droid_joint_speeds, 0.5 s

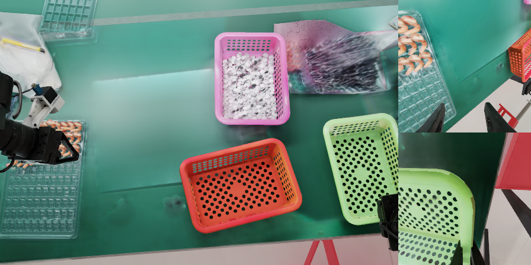R joints -27 77 44 -46 -7 55, 229 -403 60, 23 3 -97, -96 -15 -23, 10. L joints 4 106 82 -69 32 14, 335 243 117, 0 -53 -85, -17 -84 52, 50. Camera 52 -31 1037, 34 1 -94, 2 -100 0

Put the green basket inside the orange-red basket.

[0.39, 0.08, 0.79, -0.79, -0.07, -0.50, 1.00, 0.00, 0.00, 0.00, 0.00, 0.00, 0.00, 0.47]
